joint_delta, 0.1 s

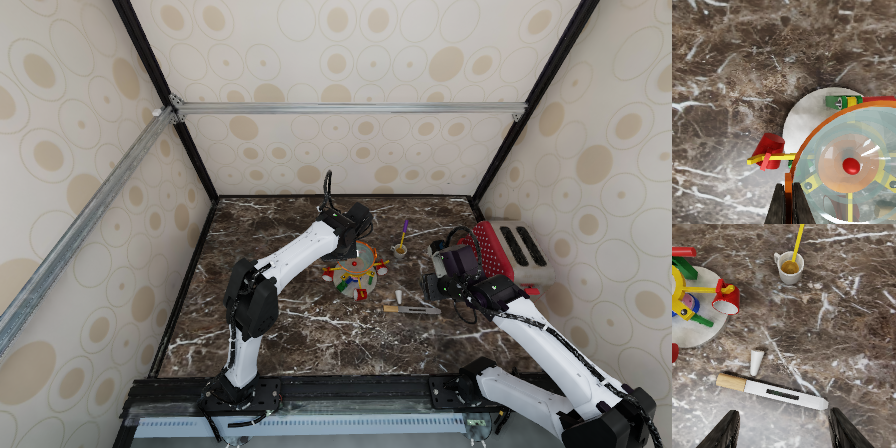R joints 23 57 50 -49 7 12, 249 -220 173, 56 11 -82, 17 -98 -2, 60. L joints -42 113 105 -68 -16 -44, 352 49 159, 35 5 -93, 7 -100 -3, 4. Camera -120 66 885, 63 -2 -77, -2 -100 1

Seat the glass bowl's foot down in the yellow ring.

R485500513463504499499 L489482484525482483496
